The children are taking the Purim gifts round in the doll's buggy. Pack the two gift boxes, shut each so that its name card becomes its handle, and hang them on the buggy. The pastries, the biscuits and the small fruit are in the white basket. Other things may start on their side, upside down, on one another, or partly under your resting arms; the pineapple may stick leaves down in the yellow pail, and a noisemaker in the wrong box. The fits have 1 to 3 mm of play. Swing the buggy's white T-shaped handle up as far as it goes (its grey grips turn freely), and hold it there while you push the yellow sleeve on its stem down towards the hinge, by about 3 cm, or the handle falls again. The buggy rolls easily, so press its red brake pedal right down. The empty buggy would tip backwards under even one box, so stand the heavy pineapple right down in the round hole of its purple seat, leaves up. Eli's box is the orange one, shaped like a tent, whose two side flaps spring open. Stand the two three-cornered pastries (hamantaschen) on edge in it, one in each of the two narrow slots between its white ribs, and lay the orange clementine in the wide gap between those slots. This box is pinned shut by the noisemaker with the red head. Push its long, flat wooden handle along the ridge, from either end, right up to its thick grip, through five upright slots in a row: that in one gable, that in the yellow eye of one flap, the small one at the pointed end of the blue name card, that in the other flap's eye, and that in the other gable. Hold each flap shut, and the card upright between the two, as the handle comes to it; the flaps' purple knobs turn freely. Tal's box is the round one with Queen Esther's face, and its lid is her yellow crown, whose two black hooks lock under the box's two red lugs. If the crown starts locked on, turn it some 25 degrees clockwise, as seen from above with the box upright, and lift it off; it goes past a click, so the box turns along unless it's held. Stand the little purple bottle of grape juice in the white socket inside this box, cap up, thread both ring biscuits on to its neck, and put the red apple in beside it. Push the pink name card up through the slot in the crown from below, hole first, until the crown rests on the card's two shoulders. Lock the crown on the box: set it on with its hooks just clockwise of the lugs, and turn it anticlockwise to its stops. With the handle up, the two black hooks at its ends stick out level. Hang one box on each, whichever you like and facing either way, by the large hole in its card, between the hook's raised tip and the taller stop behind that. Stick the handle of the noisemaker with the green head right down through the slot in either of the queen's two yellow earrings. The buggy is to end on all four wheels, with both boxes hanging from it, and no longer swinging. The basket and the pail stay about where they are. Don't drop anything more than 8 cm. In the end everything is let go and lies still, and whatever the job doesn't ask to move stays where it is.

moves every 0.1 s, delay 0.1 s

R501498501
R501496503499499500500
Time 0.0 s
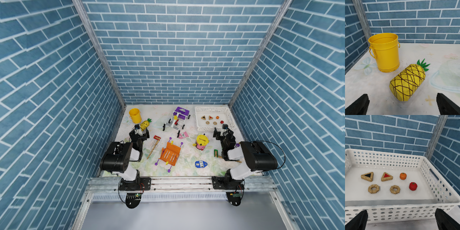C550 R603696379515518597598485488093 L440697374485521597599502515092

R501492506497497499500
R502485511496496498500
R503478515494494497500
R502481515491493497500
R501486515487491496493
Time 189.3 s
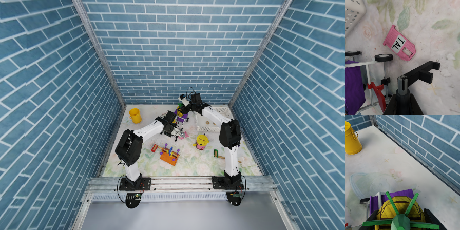C550 R518679418436556552563499578060 L507698368536588531459545420016

R503503503500493500490
R503503502500488500490
R504503501500484499490
R503502498500483499490
R501502495500483499490
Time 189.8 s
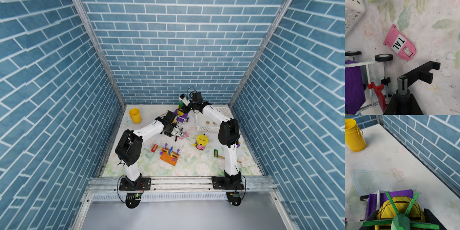C550 R518679419431557545555499584060 L507698368536588531459545420016

R500502494500487499490
R499504493499491500490
R499505493499495500490
R499504494499496500490
R500504496
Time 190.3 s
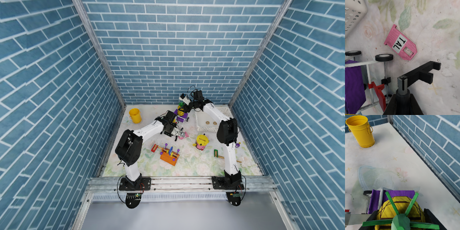C550 R519679419427557538545498589060 L507698368536588531459545421016

R500503496
R500503497
R501503499
R501503500
R502503500
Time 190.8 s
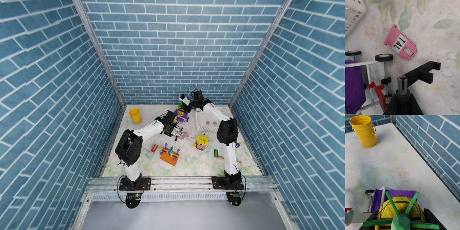C550 R518679418426557536543498590060 L507698368536588531459545421016

R501503500
R500503500
R500503499
R500503499
R500502499
R500502499
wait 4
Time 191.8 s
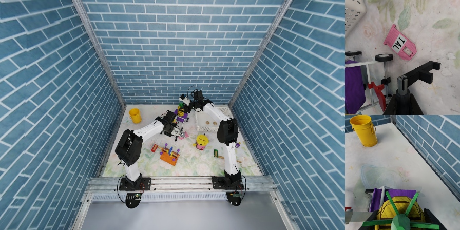C550 R519679418426557536543499590060 L507698368536588531459545421016

hold
R500503500
R501505500
R501507500
R502509499
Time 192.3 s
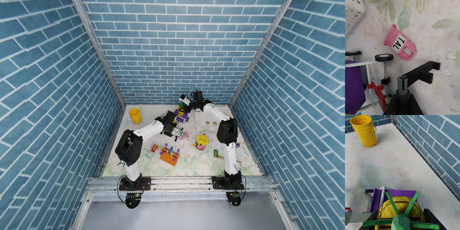C550 R518680418425556536542499591060 L507698368536588531459545421016

R502510500
R502510500
R502509501
R501509501
R501507501
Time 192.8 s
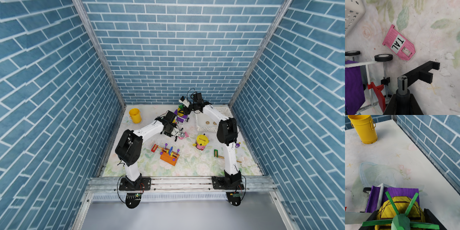C550 R518685417425557535542500591060 L507698367536588530458544421016

R501506502
R501507502
R501508502
R501507502
R501505502
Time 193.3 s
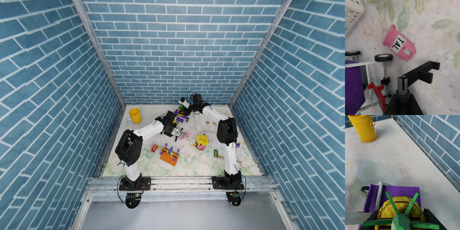C550 R518687417425556535542499591060 L507698368536588531459544420016

R502503502
R501503502
R502503502
R502503502
R501503502
R501503501
R501503501
R501503501
R501503501
R501503501
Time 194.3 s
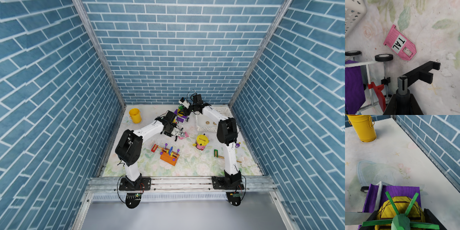C550 R518687418426556536542499591060 L507698368536588531459545421016

R501503500
R501503500
R501503500
R501503500
R501503500
R501503500
R500503500
R500503500
R501503500
R501502500
R501503500
R501502500
R500502500
R500502500499501500518
R500503500499501500518
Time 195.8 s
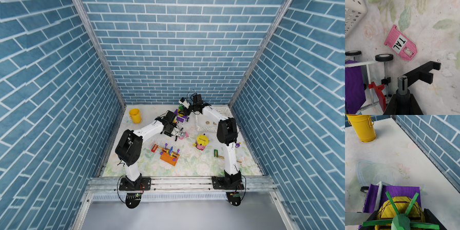C550 R518687418426556536543498590062 L507698368536588531459545421016

R508496496499500500514
R517492490
R525482483
R529467477
R524450475503498501500
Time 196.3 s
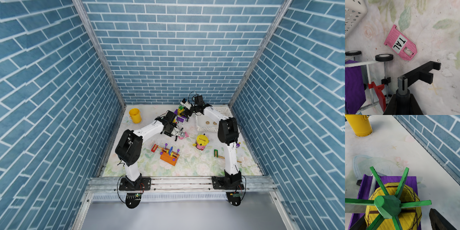C550 R524691417428559536545501589077 L507698368536588531459545421016

R517439471506496502482
R513441466506495502482
R510450464504495501489
R504452462503493501481 L501490499501500499490
R498451461503491501482 L503479498502501499490
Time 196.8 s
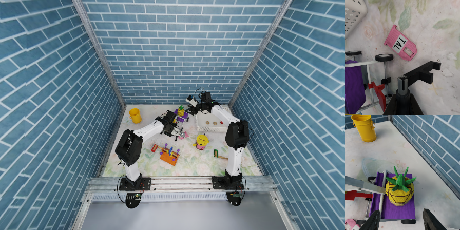C550 R532674411427556540545495589055 L507698368536588531459545421016

R484458466503487501473 L504467500504501498490
R472464471503483502482 L505453504506501496490
R460474481503480503475 L508446509509501495490
R451489486501477503484 L509443511510501495490
R456506489497480502491 L508451509508501495490
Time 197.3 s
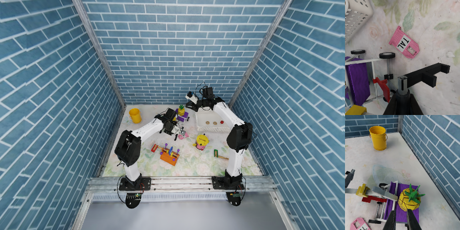C550 R526660406422552535534488593013 L508691369537587532459546421016

R463513489495482501491 L507454510507501496490
R468508487496484501492 L506455512507500496490
R476497486498487502500 L509453517507500496490
R484494483498490502500 L511456520507501496490
R491494482497493501500 L508471516504501498490
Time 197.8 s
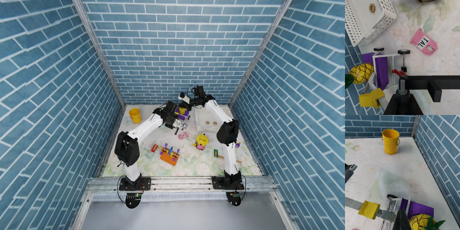C550 R514665408417552521518489598000 L511674374540582540462555425016

R494494485497495501500 L506480514503501499490
R494494486498495501500 L504483512
R493496487498495501500 L505480513503501498490
R494496489498496501500 L505479513504501498490
R495496492499497501500 L503484509504501498490
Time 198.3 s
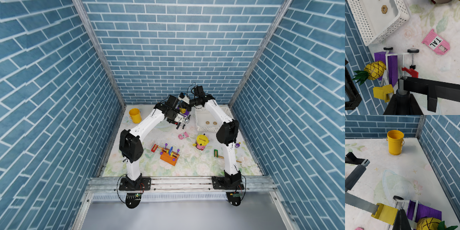C550 R513664405416552517515491598000 L513668379541581542463557426016

R498498495 L502485508504501498490
R500500498 L503486508504501498490
L503484510504501498490
L504482511504501498490
L504482511504501498490
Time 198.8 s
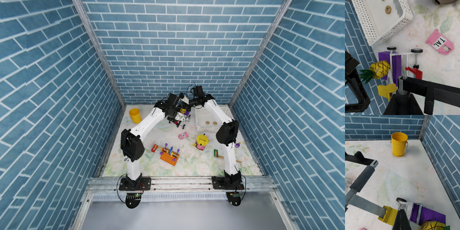C550 R512664404415551515512492599000 L514665380542580543463558427016

L503485509504501498490
L502488507503501499490
L501490505503501499490
L501490505503501499490
L501491505503501498490
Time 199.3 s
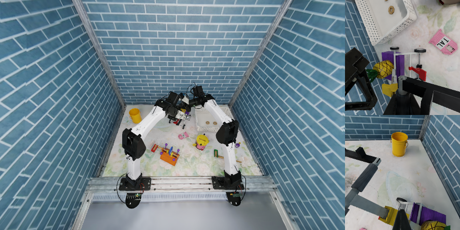C550 R512664404415551515512492599000 L515663382542580543464558427016

L501491505503501498490
R500498501 L501491505503501499490
R500497501 L501493504503501499490
R500497501 L500496503
R500498501
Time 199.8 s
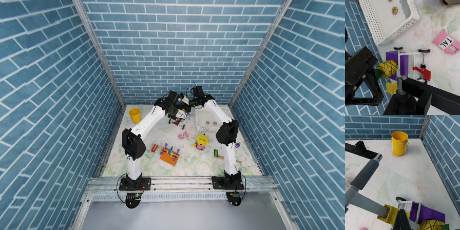C550 R512664404416552515512492599000 L515661383543579544465560428016

R500498501
R500498501
R500498501
hold
hold
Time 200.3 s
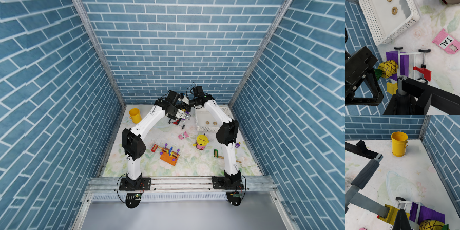C550 R512664404415551515512492599000 L515661383543579544464560429016

hold
hold
hold
hold
hold
